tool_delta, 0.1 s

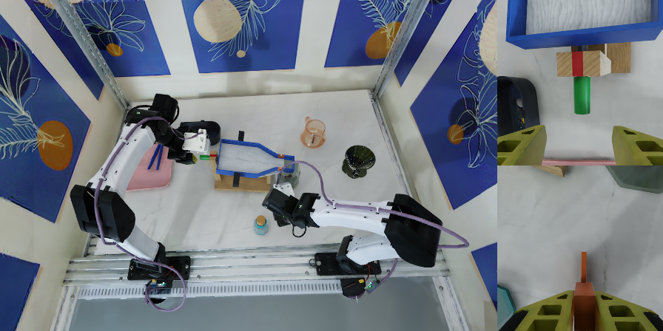R 77 894 347, -12 91 41, 97 1 26, 11. L -214 734 502, 37 90 21, -10 26 -96, 44. Camera 935, -4 86 52, 100 5 0

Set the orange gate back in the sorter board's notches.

R509501480500501500489 L500500500500500500501
